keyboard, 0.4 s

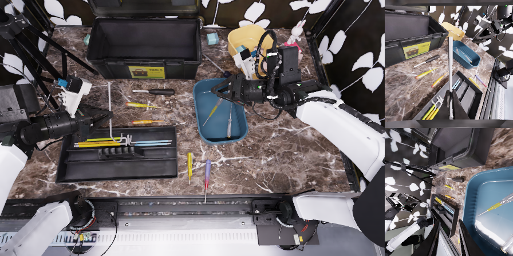R 91 522 326, -82 51 27, 56 81 19, 33. L -214 520 249, 74 48 48, 66 -35 -67, 5. Camera 700, 3 93 38, 100 -3 0

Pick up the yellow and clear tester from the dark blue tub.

R> d13 f14 w21 k5 e7 l10 L> a36 f22 s5 i2 e4 j16 x5
